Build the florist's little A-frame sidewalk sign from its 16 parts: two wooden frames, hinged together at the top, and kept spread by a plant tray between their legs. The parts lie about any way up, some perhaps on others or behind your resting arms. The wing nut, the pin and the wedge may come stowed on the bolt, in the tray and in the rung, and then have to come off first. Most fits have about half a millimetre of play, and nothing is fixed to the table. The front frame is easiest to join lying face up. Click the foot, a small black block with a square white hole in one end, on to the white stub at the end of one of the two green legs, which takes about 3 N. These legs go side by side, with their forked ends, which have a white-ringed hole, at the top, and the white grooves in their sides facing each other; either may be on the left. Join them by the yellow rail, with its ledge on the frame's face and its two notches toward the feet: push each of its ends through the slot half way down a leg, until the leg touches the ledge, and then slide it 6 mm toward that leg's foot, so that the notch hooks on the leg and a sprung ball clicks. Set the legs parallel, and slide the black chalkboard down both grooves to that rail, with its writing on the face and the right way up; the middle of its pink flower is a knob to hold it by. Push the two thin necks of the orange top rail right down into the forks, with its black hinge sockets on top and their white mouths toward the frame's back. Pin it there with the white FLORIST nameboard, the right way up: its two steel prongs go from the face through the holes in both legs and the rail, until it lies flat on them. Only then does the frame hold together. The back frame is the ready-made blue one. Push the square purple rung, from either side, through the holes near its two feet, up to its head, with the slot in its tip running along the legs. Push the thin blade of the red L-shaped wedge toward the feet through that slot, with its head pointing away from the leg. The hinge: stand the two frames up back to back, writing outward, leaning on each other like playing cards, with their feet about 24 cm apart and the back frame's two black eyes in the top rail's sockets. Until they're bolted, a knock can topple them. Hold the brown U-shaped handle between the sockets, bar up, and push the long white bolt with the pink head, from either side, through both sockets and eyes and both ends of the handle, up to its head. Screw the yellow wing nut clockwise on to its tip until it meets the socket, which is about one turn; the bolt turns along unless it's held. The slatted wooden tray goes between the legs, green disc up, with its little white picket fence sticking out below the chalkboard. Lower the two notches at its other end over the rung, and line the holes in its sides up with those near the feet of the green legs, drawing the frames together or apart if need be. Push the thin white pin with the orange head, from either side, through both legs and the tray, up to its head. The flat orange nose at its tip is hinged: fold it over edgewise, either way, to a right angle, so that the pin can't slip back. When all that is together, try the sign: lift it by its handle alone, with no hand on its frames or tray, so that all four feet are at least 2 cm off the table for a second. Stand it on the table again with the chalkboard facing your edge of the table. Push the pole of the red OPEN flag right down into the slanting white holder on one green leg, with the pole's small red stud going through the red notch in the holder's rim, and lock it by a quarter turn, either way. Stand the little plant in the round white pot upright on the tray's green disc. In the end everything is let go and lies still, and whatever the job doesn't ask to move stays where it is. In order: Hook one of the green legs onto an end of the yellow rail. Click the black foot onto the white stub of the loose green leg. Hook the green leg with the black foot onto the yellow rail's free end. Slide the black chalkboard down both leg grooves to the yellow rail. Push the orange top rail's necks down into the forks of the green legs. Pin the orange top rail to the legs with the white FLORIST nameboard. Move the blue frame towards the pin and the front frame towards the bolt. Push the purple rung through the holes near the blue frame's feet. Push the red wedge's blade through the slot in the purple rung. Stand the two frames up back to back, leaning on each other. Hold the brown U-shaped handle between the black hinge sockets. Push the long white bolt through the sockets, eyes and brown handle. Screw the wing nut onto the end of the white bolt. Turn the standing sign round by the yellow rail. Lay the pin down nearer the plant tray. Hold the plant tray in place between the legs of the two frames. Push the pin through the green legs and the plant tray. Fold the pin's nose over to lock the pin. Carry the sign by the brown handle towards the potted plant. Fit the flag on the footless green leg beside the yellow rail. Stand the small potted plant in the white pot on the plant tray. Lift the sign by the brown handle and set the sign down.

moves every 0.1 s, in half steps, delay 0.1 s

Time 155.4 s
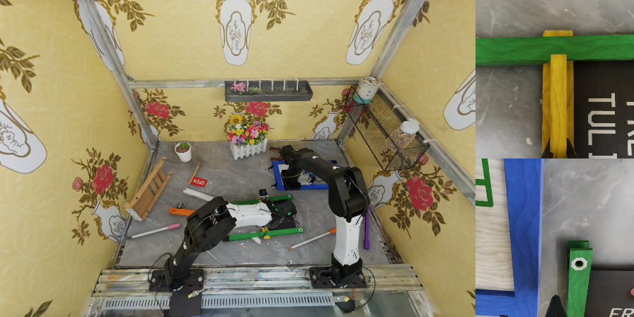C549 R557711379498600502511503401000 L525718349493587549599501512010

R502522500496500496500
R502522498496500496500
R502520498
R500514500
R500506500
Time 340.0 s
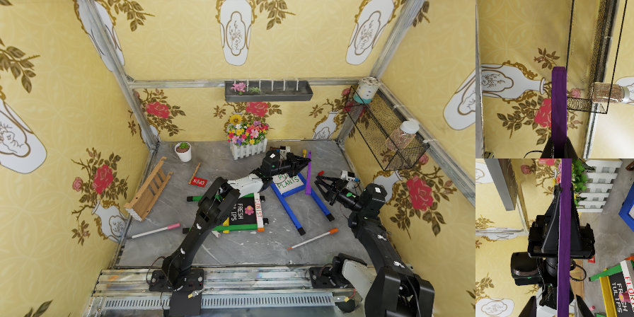C549 R575663362433507574506600496031 L576668388597497524495400508010

R501512484494494503500
R497512488494494503500
R495512492494494503500
R495514494494496503500
R495512494494496503500
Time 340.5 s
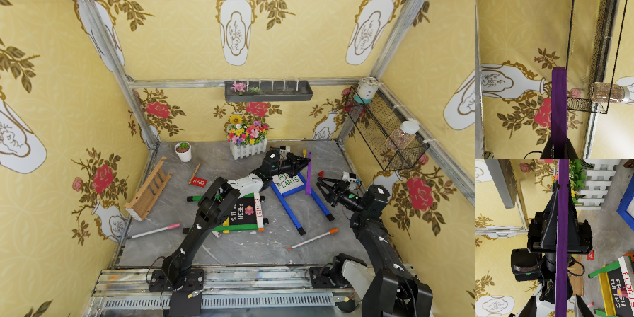C549 R576664360432507573506600495031 L576668388597497524495400508010

R498512496494498503500
R498512496
R498510498
R500506498
hold
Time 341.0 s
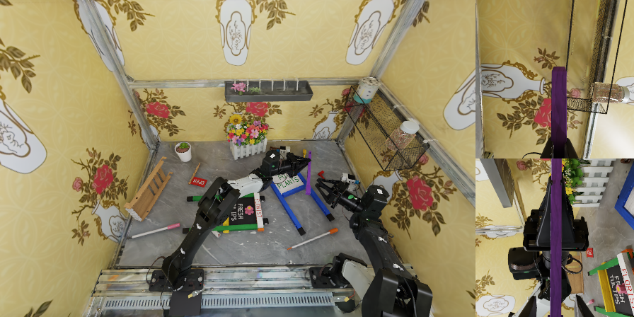C549 R575665360431508572505600493031 L576668388597497524495400508010

hold
hold
hold
R517526529498508476500 L490520475516498523490
R531552558496514450500 L480542452534494543490
R544574572492516428500 L464560427548496562490
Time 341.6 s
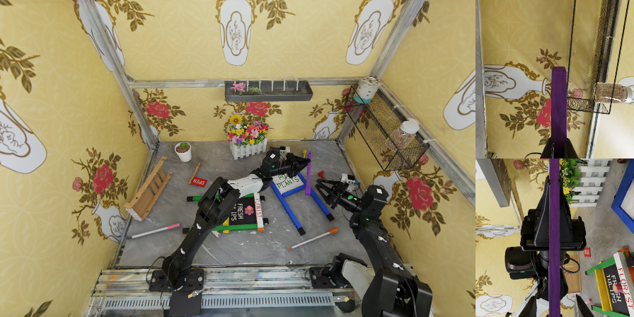C549 R576667361432512573509599492031 L575671388597502524500400506010

R551584574491516414500 L454542410558500567490
R549598552486506407505 L444520409566510565490
R547600536484496403505 L434520411566514565490
R550606518477482398505 L432548408566520571490
R549610504471470394500 L429576398565526579490
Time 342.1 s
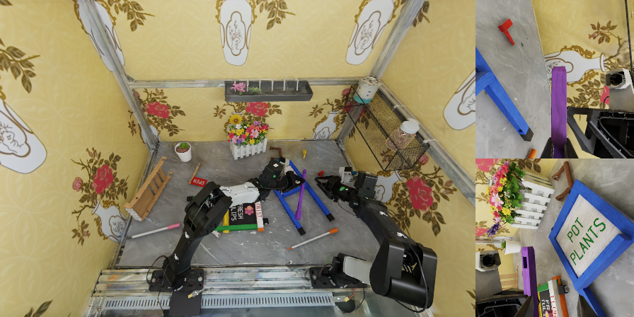C549 R584683372449547572553583483036 L568683371591533525539411477010

R549606484465454395500 L436598389563534583490
R548600470459444397500 L444606382561542583490
R546584456458438409500 L444596390559546579490
R542572448457436419500 L439586401557546573490
R541556442456434430506 L430572412554548570490
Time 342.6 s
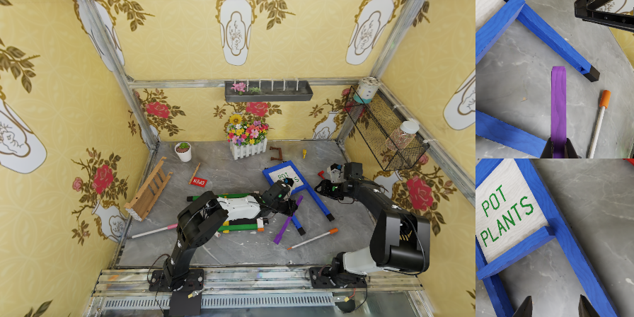C549 R590700372468581549591541491038 L560701350575562522562446443010

R539546442454432436506 L425562418552550568490
R539536440453430442505 L419554423552554566490
R539532438451428446500 L415550425550556566490
R528520449462446461500 L431530450536542547490
R519510462474466474500 L450508478523524530490
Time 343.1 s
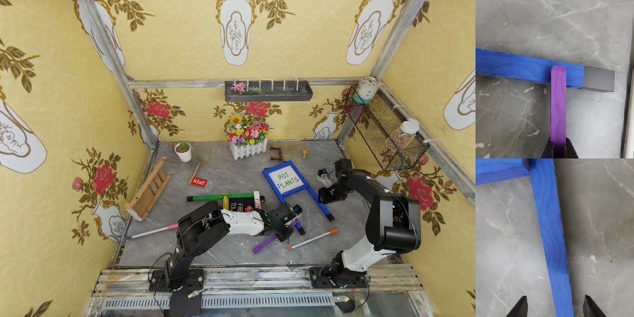C549 R597709363489598515595506529046 L550717331550583523548495413010

R512500477485484485500 L466494497511512515490
R507498487489492491500 L472490502507504509490
R503496494492496495500 L476486500505502506490
R502496496494498497500 L480486500
R500498496496500496500 L484486499
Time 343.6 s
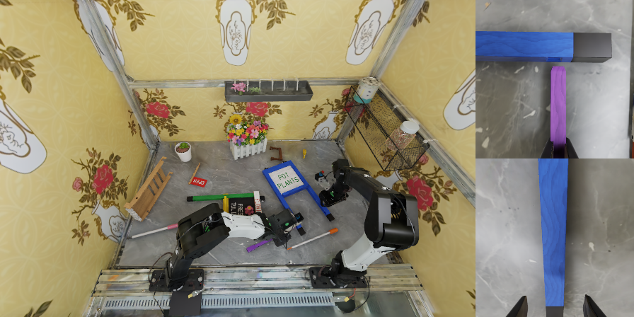C549 R598710360495600507592501539046 L546718329544586525541505409010

R499500494 L488492501
R500502496 L492500501
L494506501
L496504500
hold
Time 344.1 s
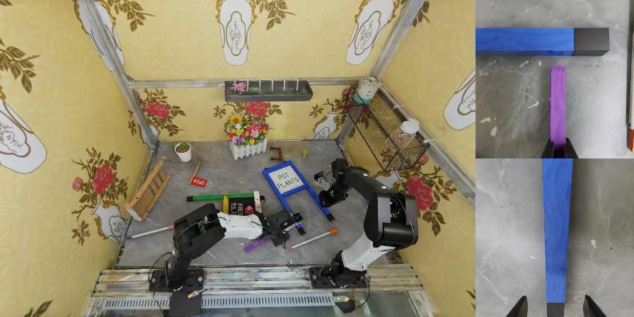C549 R598710359497600505592501540046 L545716329544586525540506409010

hold
hold
hold
hold
R500514502
R500530502500500500500
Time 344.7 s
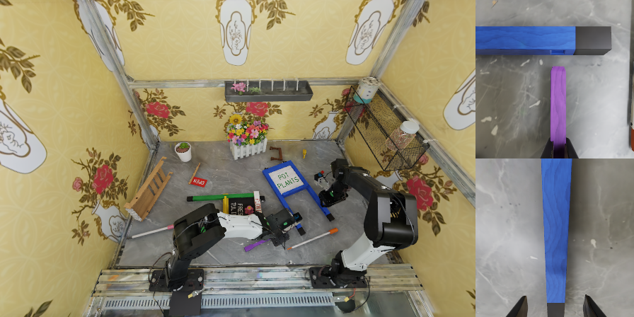C549 R598710359497600505592501539046 L544717329544586525541506409010

R500530502
R500538498
R500536496
R500538496
R500534496
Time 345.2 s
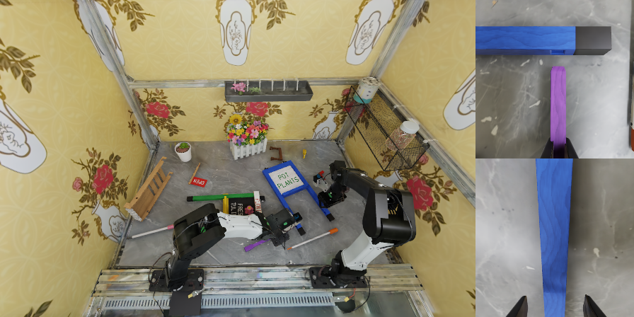C549 R598715360497600505592501539046 L544717329544586525541506409010

R500528496
R500526496
R497526494
R497530494
R499528492
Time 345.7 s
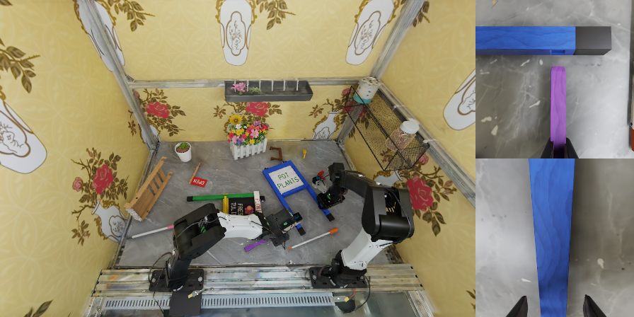C549 R598718361497600505592501539046 L544717329544586525541506409010

R499522492
R497514492
R499512492
R499512490
R497510492
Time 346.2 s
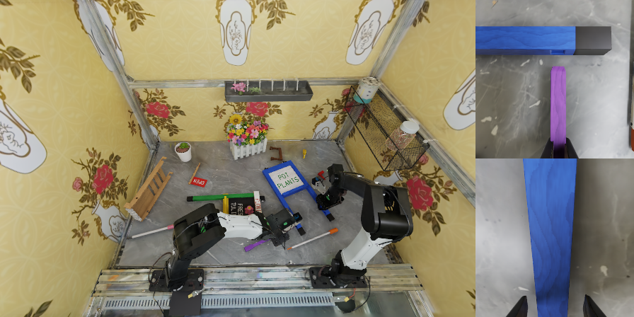C549 R598720361497600506592501539046 L544717329544586525541506409010

R499506494
hold
hold
hold
R500500500498500500460
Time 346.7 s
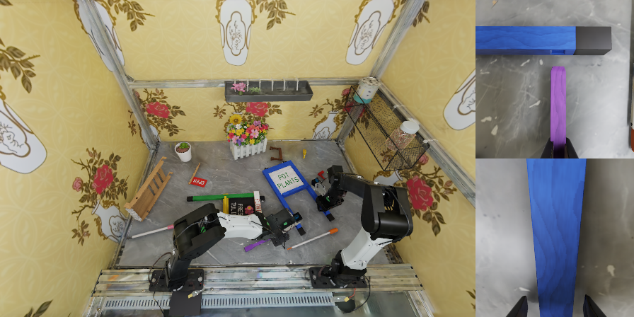C549 R598721360497600505592501539046 L544717329544586525541506409010

R500500500498500500460
R500500500498500500475
R500498502500500500481
R500498502500500500481
R500498502500500500481
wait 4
L504508504
L506514505
L506512505
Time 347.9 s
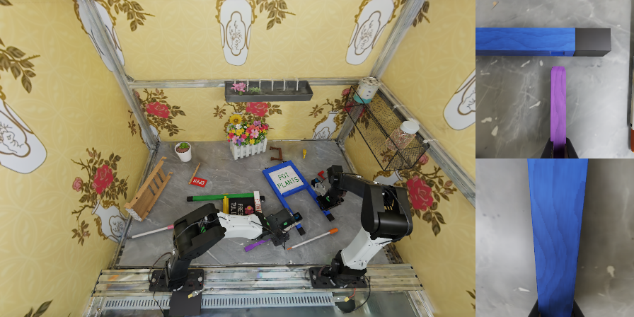C549 R598721360497600505592501540020 L545716329544586525541506409010

L506520505500502500490
L508526505
L506528505
L506532503
L506532505
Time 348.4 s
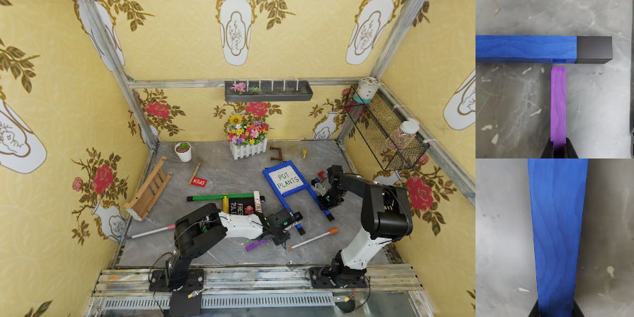C549 R598721360497600504592501540020 L546717330546585526541506409010

L508528505
L506524505
L506516503
L506512503
L506512503
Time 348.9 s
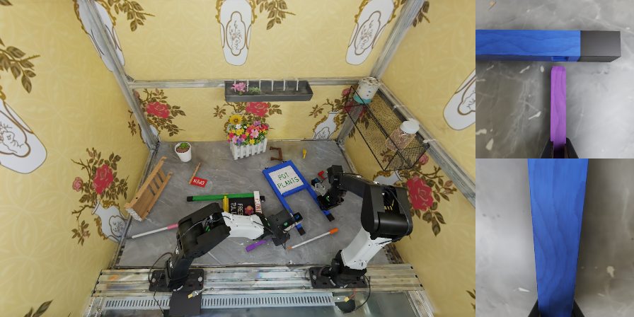C549 R598721360497600504592501540020 L546719331545585526541506409010

L506514503
L506510501
L504508504
L504506504
L504502504
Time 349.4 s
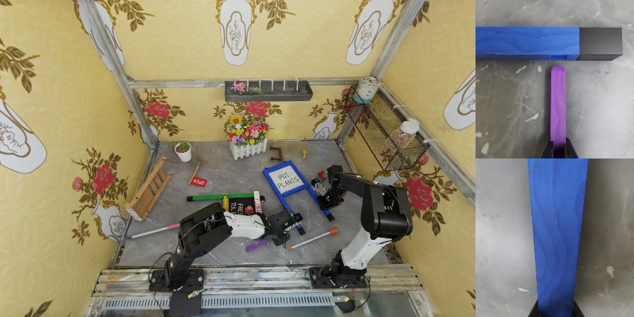C549 R598721360497600504592501540020 L546721330544586525540506409010

L504500504
hold
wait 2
L504500504
L507500507
L506500505
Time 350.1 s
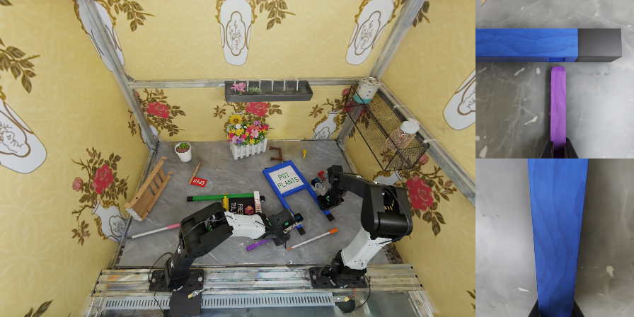C549 R598721360497600504592501540020 L547721331544586525540506408010

L504498504
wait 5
L502496500
L502494500502502500490
L500496500
hold
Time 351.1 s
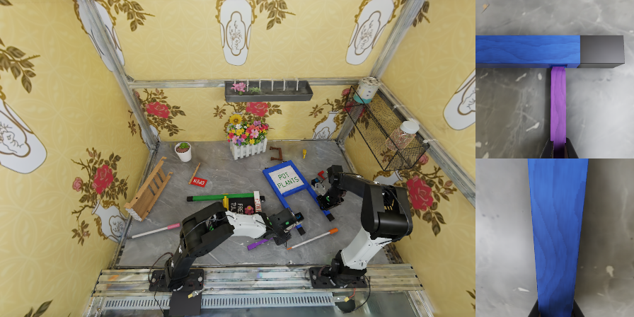C549 R598721360497600504592501540020 L548721331545586525540506408010

hold
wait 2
L504498500
L508498501
L512496503
L514496505
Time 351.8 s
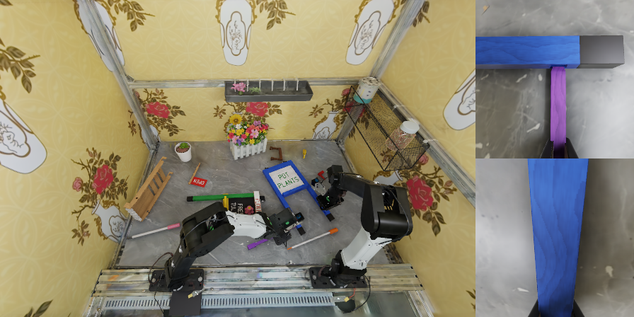C549 R599721360497600505592501540020 L548721332544586525539507408010

L514496503
L512496503
L512496503
R496502498 L512496503
L512496503
R498502498 L512496503
L512496503
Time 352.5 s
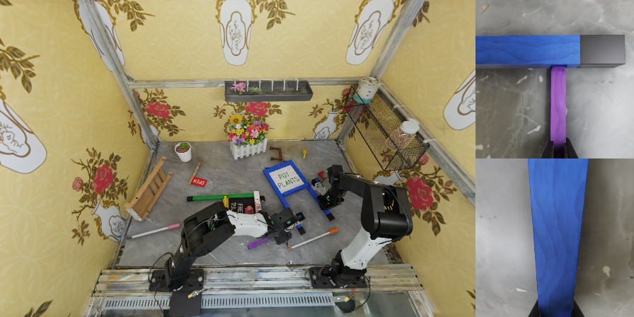C549 R599721360498600505592500540020 L548721332543587525539507408010

L512496503
R498502498 L512496503
R496502498 L510496501
R496502498 L510496501
R496502498 L510496501
R496502498 L510496503
R496502498 L504496500
R496502498 L498496498
R496502498 L500496496
L499496494
L499494494
R498502498 L499494494
L500492498
L498492502
L498492502
L500490502
L502490500
L504490496
L504490496
L506488495
L506490499
L506490503
L508492503
L510494503
L510494503
L510494503
L510494503
L510494503
L510494503
L510494503
L510494503
L510494503
L510494503
L510494503
L510494503
L510494503
L510494503
L506496499
L500498498
L500498500
L498498502
L498496502
L498492504
L498490502
L500486500
L502488498
L503488494
L503492492
L505496492
L503500494
L502504498
L500502502
L499500506
L499494508
L499488508
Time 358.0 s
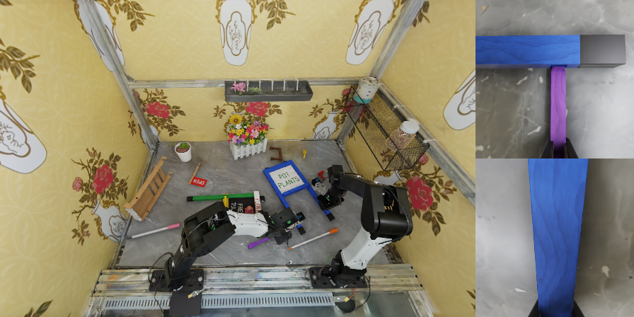C549 R599721360498600505592500539020 L548721332543587525539507408010

L500486504
L502482498
L505484494
L507488489
L507494489
L507500489
L504502498
L500506504
L501502506
L501498506
L502494504
L506492503
L508492501
L510494501
L510494501
L510494501
L510494501
L510494501
L510494501
L510494501
L510494501
L510494501
L510494501
L510494501
L510494501
L510494501
L510494501
L506494499
L500494498500498496490
L495496494
L489496493
L489496493
L491496493
L491496493
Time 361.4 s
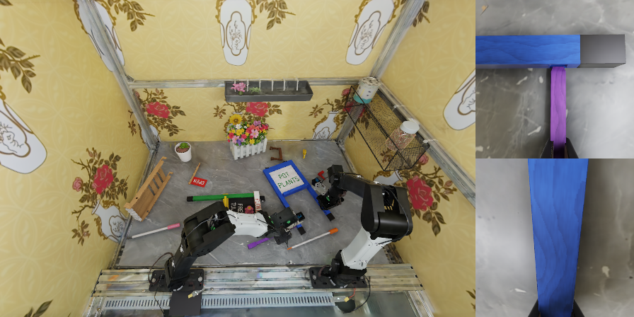C549 R599721360498600505592500539020 L548721332543587525539507408010

L491496493
L489496493
L491496493
L491494493
L491496493
L491498493
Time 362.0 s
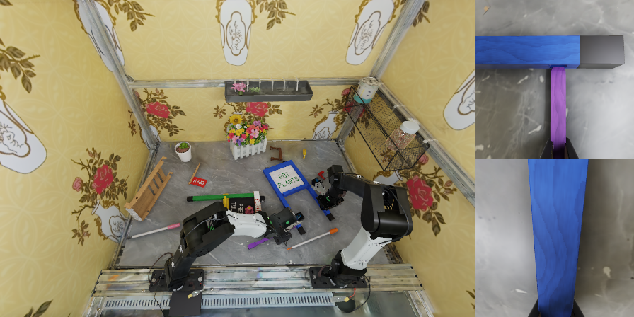C549 R599721360497600505592501539020 L548721332545586525539507408010

L494500495
L494502495
L492502495
L492502495
L494502495
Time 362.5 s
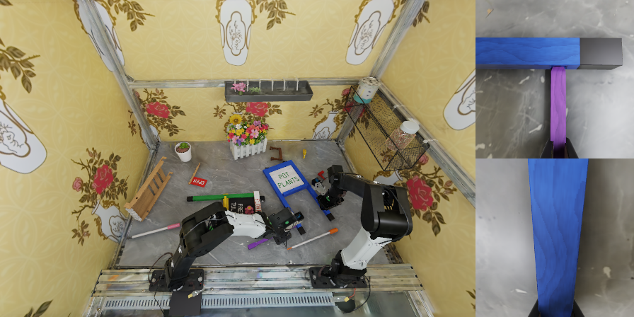C549 R599721360497600505592501539020 L548721332545585526540506409010

L494502495
L492502497
L494502497
L496500496
hold
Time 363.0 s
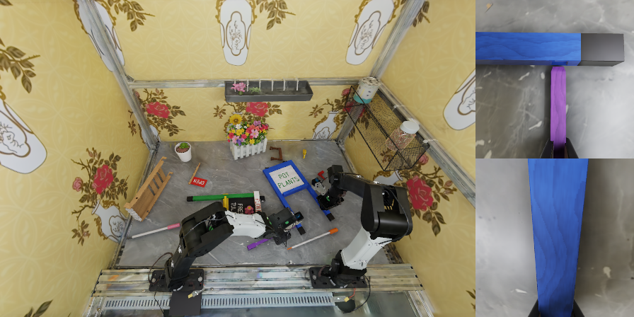C549 R599721360497600505592501539020 L547721332544586525541506409010

hold
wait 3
L504500502
L506500503500504502490
L506498503
L508498503
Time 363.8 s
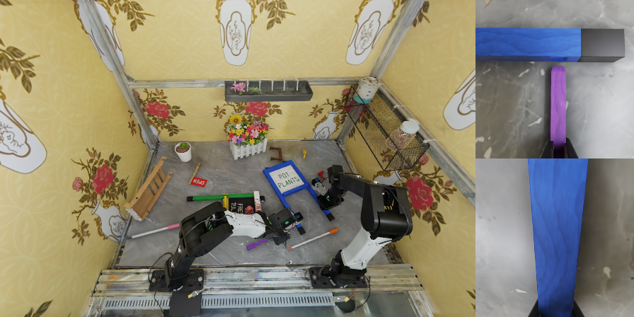C549 R599721360497600505592501539020 L547721331543587525540506409010

L512496505
L512496505
L512496505
L512496505
L510498503
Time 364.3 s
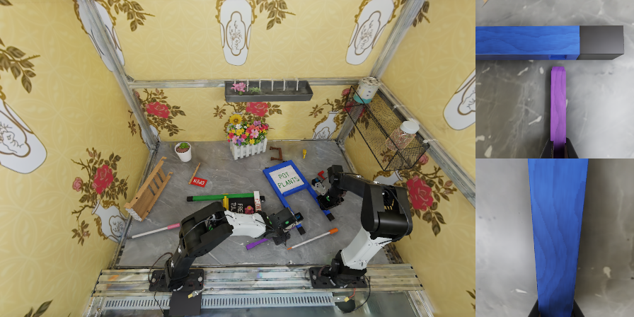C549 R599721360497600505592501539020 L547721331543587525539507408010

L506504501
L502508500
L500510500
L500510500
L498510500
L498508500
hold
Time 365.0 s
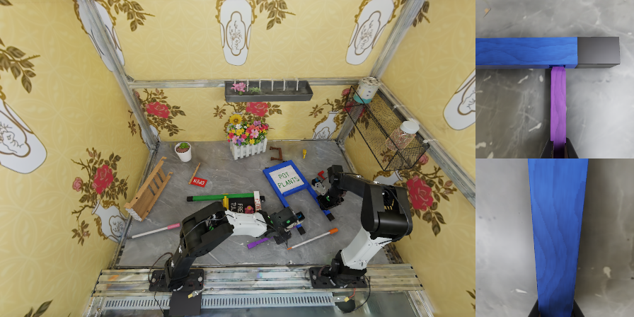C549 R599721360497600505592501539020 L548720332544587525539507408010

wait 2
L504500502
L508502505
L513502507
L513502507
L513502507
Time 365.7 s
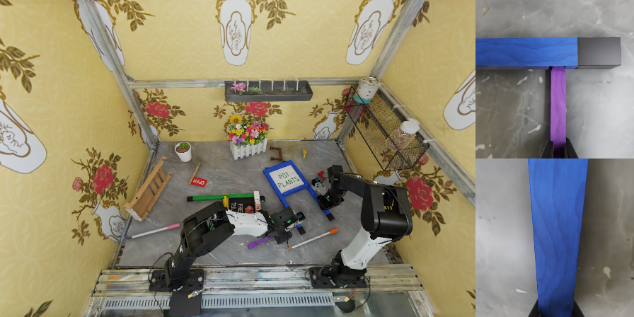C549 R599721360497600505592501539020 L548720332543587524539507408010

L513502507
L513502507
L513502507
L513504507
L513504507
L513502507
L513502507
L513504507
L513504507
L513502507
L513504507
L513504507
L508504505
L504506502
L504508504
L503508506
L503504508
L503502510
L503498508
L505496506
L506496501
L508498497
L508502497
L508506495501498494490
L506510501501498494490
L505514506502498496490
L503512510502498496490
L501510514
L503504514
L501498514
L505494510501498494490
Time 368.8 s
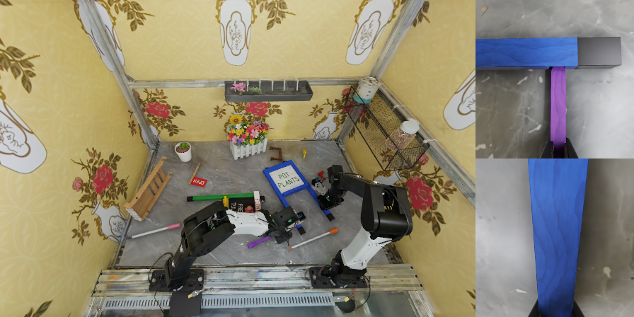C549 R599721360497600505592501539020 L548720332542588524538507408010

L506492503501498494490
L508494499502498496490
L512496495502498496490
L512502495502498496490
L510508497501496494490
L508512503501496494490
L505514508502498496490
L503510512
L503506514
L507504509
L509500509
L511502507
L513504507
L515502507501498494490
L513502507
L513502507501498494490
L513502507
L513504507
L513504507
L513502507
L513502507501498494490
L513502507501498494490
L513504507
L513502507501498494490
L513502507501498494490
L513502507
L508504505
L502504502
L498504500501498494490
L494504499501498494490
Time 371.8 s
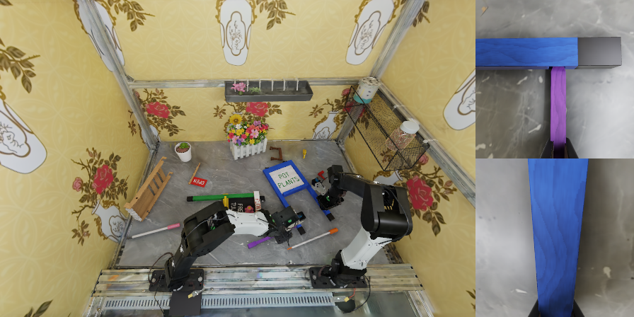C549 R599721360497600505592501539020 L548720332542588524538507408010

L494504499
L494502499
L494502499
L494502499
L494502499
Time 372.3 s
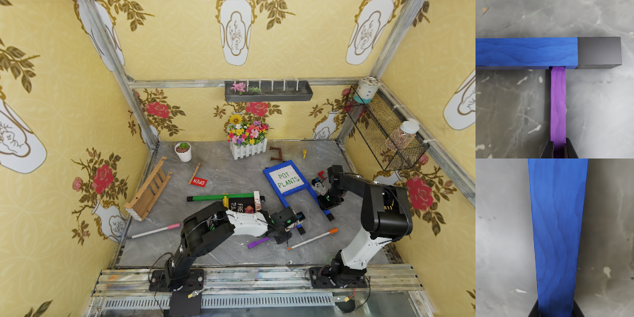C549 R599721360497600505592501539020 L548720332543587524538507408010

L494502499
L494502499
L494502499
L494502499
L494502499
L494502499
L494502499
L494502499
R499510490496500500490 L496502500500498498490
R498520480490500501490 L500502500500500500490
R490522473488500503490 L519478508505500490490
R483524465484500505490 L540456519508500479490
R483524467484500505490 L540456519508500479490
R485524467484500505490 L540456517508500479490
R477522462483498510490 L531472515507500485490
R468520457481498514490 L525488514503500490490
R468520457481498514490 L525488514503500490490
R468520457481498514490 L525486514503500490490
R470520456481498514490 L534482517505500488490
R472522458481498512490 L542476520505500486490
R472522458481498512490 L550470524507500483490
R472522458481498512490 L559466527508500479490
R472522458481498512490 L558466525508500479490
R472522458481498512490 L558468525510500477490
R487520469486500505490 L538486519507500485490
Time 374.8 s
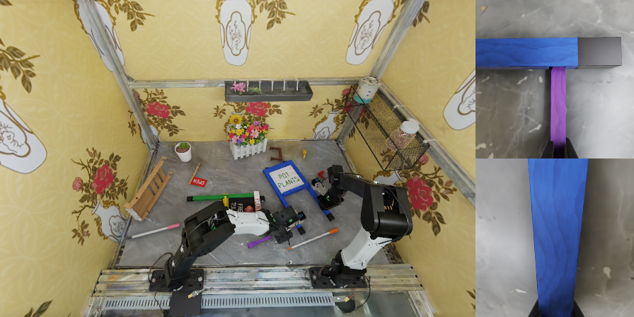C549 R599721360497600505592501539020 L548720332540588523538507408010

R500518482492500501490 L519506510501500494490
R499510492496500500490 L521506510501500494490
R500502500500500500490 L521504512503500494490
L521504512503500494490
L521504512503500492490
L521504512503500492490
L521504512503500494490
L521504512503500494490
L521504512503500492490
L521504512503500492490
L521504512503500494490
L521504510503500494490
L521504512503500492490
L521504512503500492490
L521504512503500494490
L521504512503500494490
L515504509503500492490
L511504507503500492490
L506502505503500492490
L503502506503500494490
L503500508501500494490
L501496508501500494490
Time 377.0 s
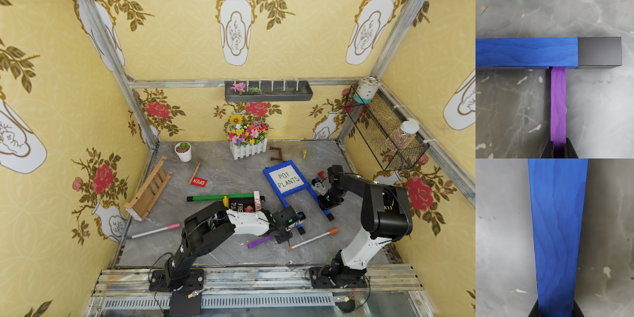C549 R599721360497600505592501539020 L548720332541588523538507408010

L501498510
L501498510
L501500512
L501502512
L501504514
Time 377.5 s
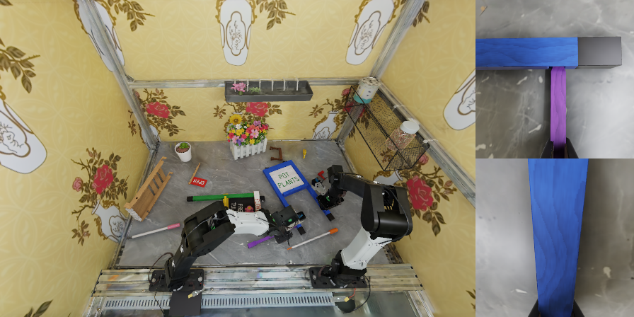C549 R599721360497600505592501539020 L548720332541588523538506408010

L501506514
L501502514
L501500516504498496490
L503498516504498496490
L503496516504498496490
L506496518504498496490
L508496517504498496490
L512498517504498496490
L516498517504496496490
L520500518504496496490
L524500518504496496490
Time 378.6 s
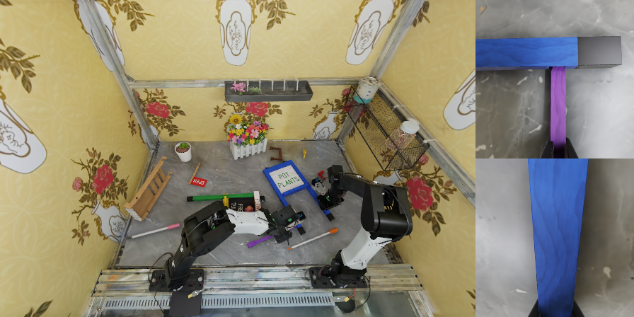C549 R599721360497600505592501539020 L548720332541588522537506407010

L523502516503498494490
L523502516503498494490
L523502516503498492490
L524502518503498492490
L524502518505498492490
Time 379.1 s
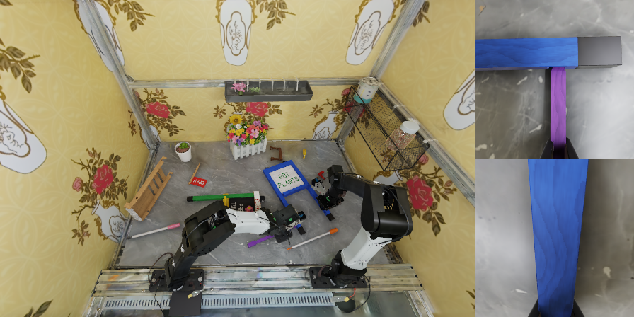C549 R599721360497600505592501539020 L548720332540589522537506407010

L524502518505498492490
L524502518505496492490
L524502518505496492490
L524502518505498492490
L523502516503498492490
L523502516503498492490
L524502518505498492490
L524502518505498492490
L515502513505496492490
L507502509505496492490
L500500504505498492490
L494500499503498492490
L494498499503498494490
L494494497
L494494499
L494494497
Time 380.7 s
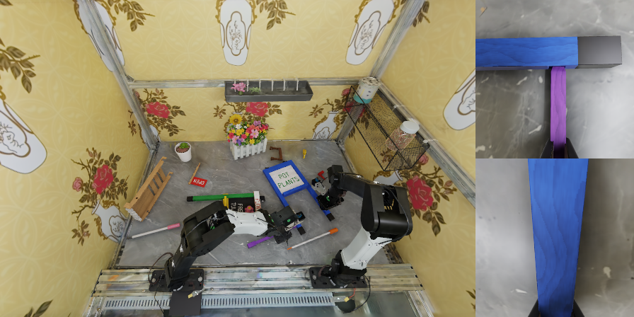C549 R599721360497600505592501539020 L548721332543587523537506407010

L494494497
L494494497
L494492499
L492494499
L494492501
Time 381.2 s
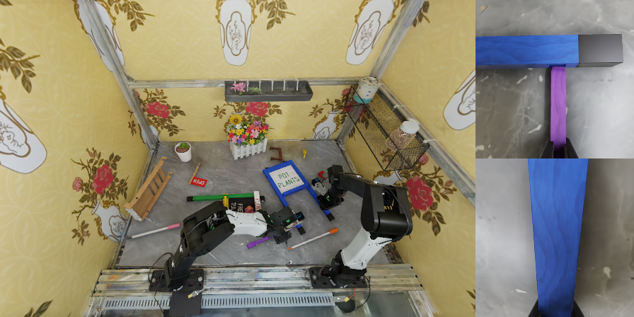C549 R599721360497600505592501539020 L548721332543587523538506408010

L498488500
L500488500
L498492500
hold
hold
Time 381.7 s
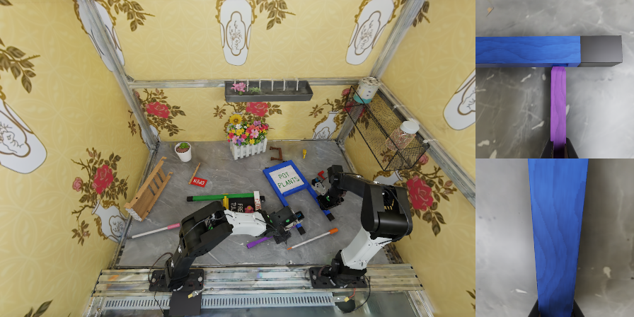C549 R599721360497600505592501539020 L547720332544587524539506408010

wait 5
L506500499
L508502501
L512502503
L515502507
L519502508
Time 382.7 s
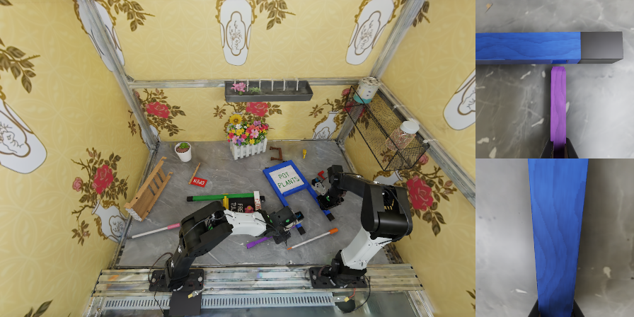C549 R599721360497600505592501539020 L547720332543587524539506408010

L521504508
L521510508
L525512510
L525514512
L525514510
